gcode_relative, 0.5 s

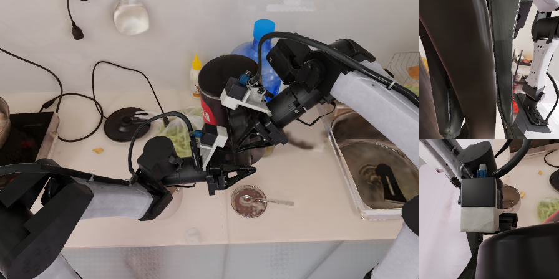R 252 -22 280, -20 75 -62, 97 7 -22, 18. L 239 -48 226, 3 -100 9, -99 -1 13, 31. Camera -103 43 725, 64 -2 -77, -3 -100 0

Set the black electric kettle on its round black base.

T1 G91 G1 X1.0 Y-1.5 Z-8.0 A-1.8 B1.5 C-0.9 S0.0
T2 G91 G1 X0.1 Y-0.2 Z9.4 A-1.3 B-3.0 C0.4 S0.0
